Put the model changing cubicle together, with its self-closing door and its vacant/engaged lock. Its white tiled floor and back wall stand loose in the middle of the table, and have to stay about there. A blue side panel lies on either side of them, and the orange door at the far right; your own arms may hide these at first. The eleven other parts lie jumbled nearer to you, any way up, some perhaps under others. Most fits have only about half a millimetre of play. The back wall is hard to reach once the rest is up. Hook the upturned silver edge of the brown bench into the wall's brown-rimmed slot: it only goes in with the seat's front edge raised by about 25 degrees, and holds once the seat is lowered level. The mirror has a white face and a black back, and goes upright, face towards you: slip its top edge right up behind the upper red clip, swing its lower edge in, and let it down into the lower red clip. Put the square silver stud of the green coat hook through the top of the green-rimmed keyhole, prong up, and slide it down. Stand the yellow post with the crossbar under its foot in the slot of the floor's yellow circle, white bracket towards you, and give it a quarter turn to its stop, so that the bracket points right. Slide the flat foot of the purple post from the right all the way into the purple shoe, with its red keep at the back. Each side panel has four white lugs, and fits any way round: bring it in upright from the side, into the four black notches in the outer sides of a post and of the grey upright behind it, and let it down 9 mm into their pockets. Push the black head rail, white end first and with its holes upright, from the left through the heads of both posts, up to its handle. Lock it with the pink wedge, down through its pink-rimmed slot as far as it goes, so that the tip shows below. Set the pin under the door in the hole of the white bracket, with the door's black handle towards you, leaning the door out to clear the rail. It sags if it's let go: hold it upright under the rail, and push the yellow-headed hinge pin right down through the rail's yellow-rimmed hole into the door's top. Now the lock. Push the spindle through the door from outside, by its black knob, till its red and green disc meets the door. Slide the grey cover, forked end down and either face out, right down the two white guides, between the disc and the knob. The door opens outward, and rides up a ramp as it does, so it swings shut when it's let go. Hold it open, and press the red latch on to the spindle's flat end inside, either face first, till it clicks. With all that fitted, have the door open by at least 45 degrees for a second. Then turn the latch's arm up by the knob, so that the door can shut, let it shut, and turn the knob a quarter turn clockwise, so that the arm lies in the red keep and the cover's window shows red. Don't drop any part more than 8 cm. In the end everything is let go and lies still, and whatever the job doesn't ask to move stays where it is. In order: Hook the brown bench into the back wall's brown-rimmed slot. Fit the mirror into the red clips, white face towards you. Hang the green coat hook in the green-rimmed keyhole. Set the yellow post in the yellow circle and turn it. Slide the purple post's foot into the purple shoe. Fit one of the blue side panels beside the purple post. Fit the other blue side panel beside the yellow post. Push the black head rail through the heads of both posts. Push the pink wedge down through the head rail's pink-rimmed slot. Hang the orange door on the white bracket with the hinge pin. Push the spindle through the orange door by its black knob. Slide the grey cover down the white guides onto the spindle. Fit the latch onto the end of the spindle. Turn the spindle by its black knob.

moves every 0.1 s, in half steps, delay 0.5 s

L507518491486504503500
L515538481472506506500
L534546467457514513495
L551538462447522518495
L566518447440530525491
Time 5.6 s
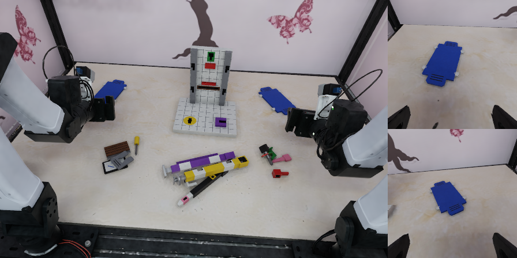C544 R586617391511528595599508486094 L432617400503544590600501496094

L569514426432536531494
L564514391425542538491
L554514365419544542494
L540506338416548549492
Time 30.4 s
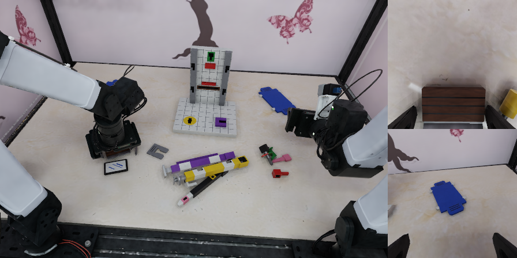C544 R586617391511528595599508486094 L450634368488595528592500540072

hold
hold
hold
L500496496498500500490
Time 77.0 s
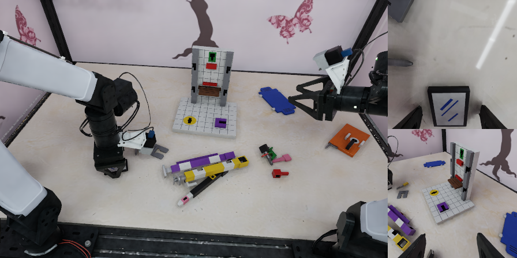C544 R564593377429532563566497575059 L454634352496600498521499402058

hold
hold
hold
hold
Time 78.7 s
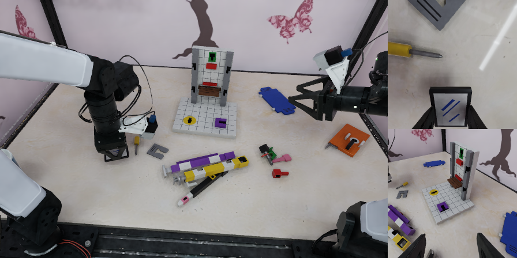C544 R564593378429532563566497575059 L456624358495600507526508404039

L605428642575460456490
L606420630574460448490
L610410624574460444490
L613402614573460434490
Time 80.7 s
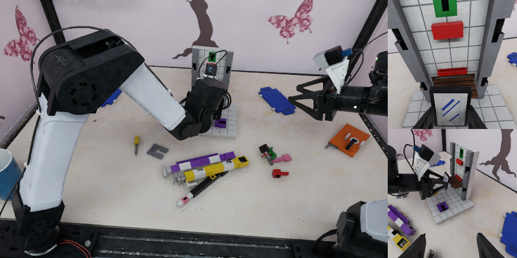C544 R564593378429532563566497575059 L515612405515530594598510481039

L512454521513500485490
L512456519513500487490
L511456517513500487490
L511456517513500487490
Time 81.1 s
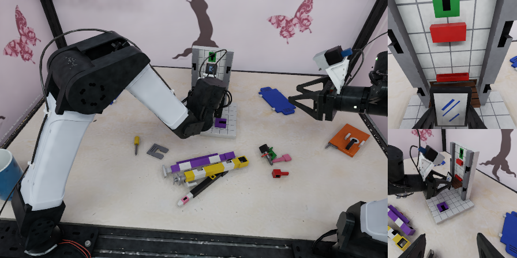C544 R564593378429532563566497575059 L516613409514529595598509483039

L511456517513500487490
L509460515511500489490
L507470512507500491490
L504486504
L502494500
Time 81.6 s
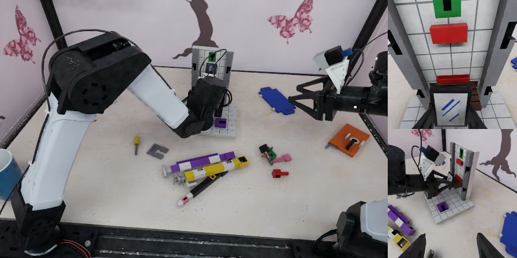C544 R564593378429532563566497575059 L516612409514528595598508483039

hold
hold
hold
L500502502
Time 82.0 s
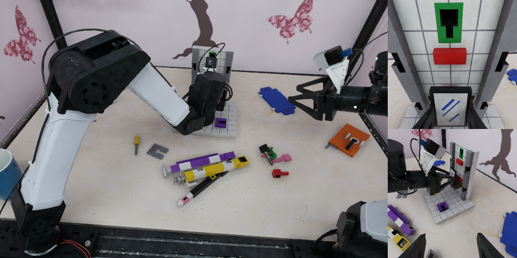C544 R564593378429532563566497575059 L517607411515523596599504484039

L500500506496500502490
L501498516
L500496526
L498500528
L498508526496498504490
L499518514494498504490
L499520508494500506490
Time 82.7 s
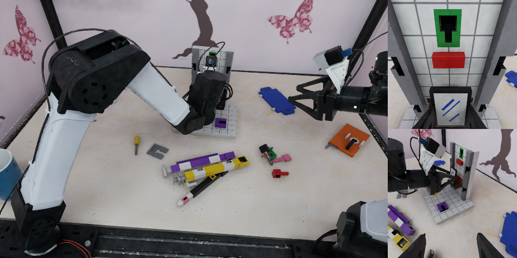C544 R564593378429532563566497575059 L517606412516522596599503483039

L497520508494500506490
L497520508494500506490
L497520508494500506490
L497520508494500506490
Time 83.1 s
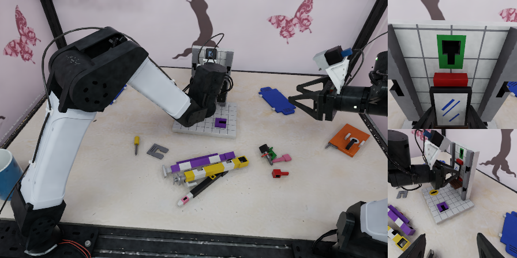C544 R564593378429532563566497575059 L517603416515521597599501485039

L497520508494500506490
L497520508494500506490
L497520508494500506490
L497520508494500506490
L497520508494500506490
L497520508494500506490
L497520508494500506490
L498518500494500504490
L496516494494500504490
L498522494494500506490
L498526494494500506490
L496524494494500504490
L496524494494500504490
L496524494494500504490
L496524494494500506490
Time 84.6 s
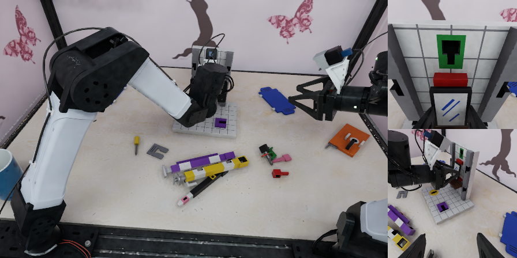C544 R564593378429532563566497575059 L518603416514521597599501485039

L496524494494500504490
L496524494494500504490
L496524494494500504490
L496522494494500506490
L496518496496500504490
L498510498
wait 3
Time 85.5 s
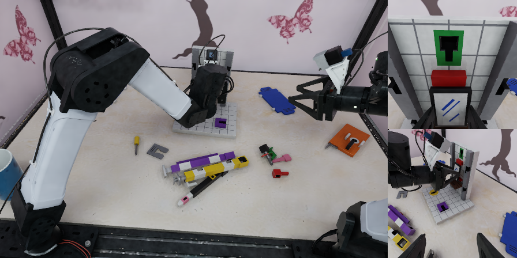C544 R564593378429532563566497575059 L518604415515522596599502485039

hold
hold
L500500502
L500500506
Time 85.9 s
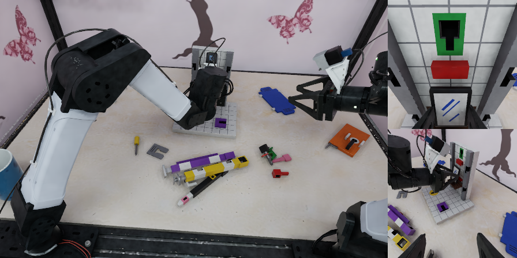C544 R564593378429532563566497575059 L517607415514523596599503484039

L501500508
L501498512
L501494516
L501488516
L501486516
L501486516
L503486514
L503486512
L503486512
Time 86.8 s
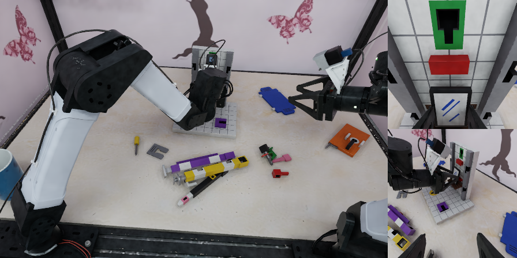C544 R564593378429532563566497575059 L517608415515524596599504484039

L503486512
L503486510
L502488506
L502494502
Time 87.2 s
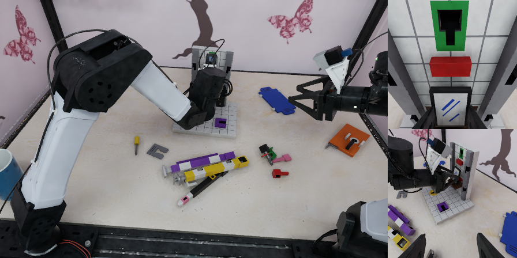C544 R564593378429532563566497575059 L517608416515524596599504484039

hold
hold
hold
L500496500
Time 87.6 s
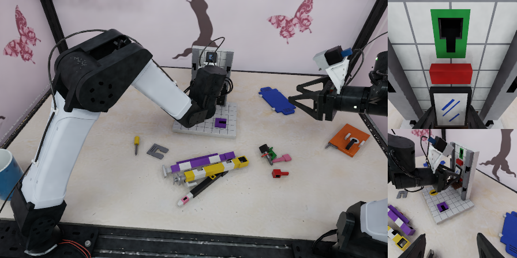C544 R564593378429532563566497575059 L517607417514524596599503485039

L500494502
L500488502
L500482502
L500478502
L498474502504500500490
L498468500
L498464500
L498466500
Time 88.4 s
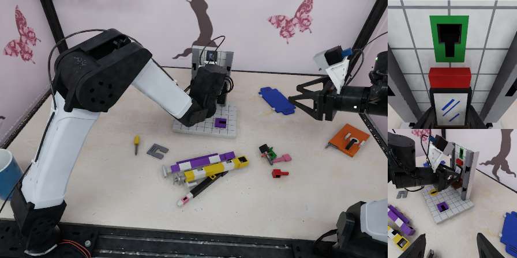C544 R564593378429532563566497575059 L518606417514524596599503485039

L498466500506500496490
L498464500506500496490
L498464500506500496490
L498464500506500496490
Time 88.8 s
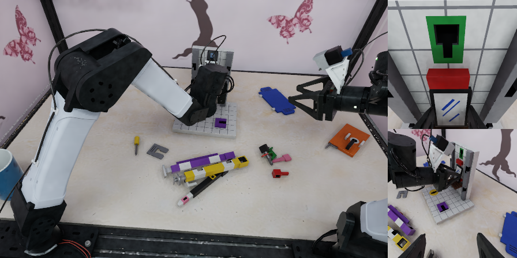C544 R564593378429532563566497575059 L518606418514524596599504484039

L498466500506500496490
L498468500504500496490
L498478500
L498490500
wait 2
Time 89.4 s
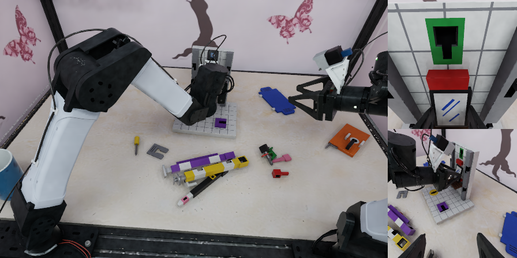C544 R564593378429532563566497575059 L518606418514524596599504484039

L502494502508500497490
L502486504516500495490
L502484504522500494490
L502484506525498492490
